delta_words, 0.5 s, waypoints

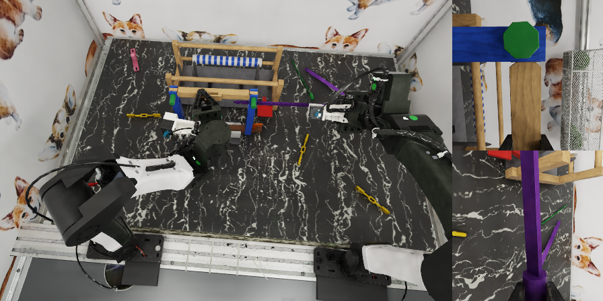R 291 617 399, -24 71 66, 3 -68 74, 17. L -60 589 413, -23 3 97, 0 -100 3, 20. Camera 801, 1 92 40, 100 -1 0

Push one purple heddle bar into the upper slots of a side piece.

R left 14 up 1 away 5 tipaway 0 close 17 L tipaway 0 close 20
